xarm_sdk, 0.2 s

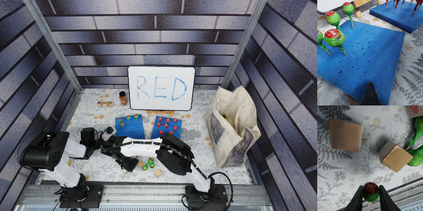R 121 79 44, -1 -2 -100, -52 -85 2, 26. L 292 181 30, 54 -68 -50, -80 -60 -5, 0. Camera -142 -76 873, 64 0 -77, 0 -100 0
right.set_servo_cartesian([120.7, 79.5, 43.9, 178.8, -0.2, -31.6])
right.set_gripper_position(238)
left.set_servo_cartesian([292.5, 181.2, 30.3, -174.7, -60.0, -57.3])
left.set_gripper_position(0)

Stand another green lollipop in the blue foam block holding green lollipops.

right.set_servo_cartesian([134.2, 86.7, 93.7, 186.8, -9.0, -23.8])
right.set_gripper_position(0)
left.set_servo_cartesian([282.8, 182.3, 18.8, -180.1, -57.4, -52.2])
